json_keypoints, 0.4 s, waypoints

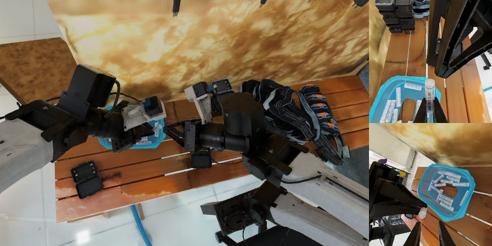R 248 -129 140, 52 69 -51, 25 -69 -68, 25. L 264 -79 122, -8 -74 -67, -100 8 3, 9. Camera 89 -30 615, 32 -26 -91, -32 -93 16
{"right": {"points": [185.6, -211.7, 201.1, 242.7, -113.9, 155.6, 253.9, -144.7, 125.4]}, "left": {"points": [273.5, 9.8, 202.2, 249.5, -77.3, 121.9, 278.7, -79.7, 121.2]}}

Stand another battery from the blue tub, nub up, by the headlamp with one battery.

{"right": {"points": [186.9, -207.7, 203.9, 243.2, -108.1, 161.5, 255.5, -138.2, 130.7]}, "left": {"points": [273.5, 9.8, 202.3, 251.8, -77.5, 121.9, 276.4, -79.5, 121.2]}}
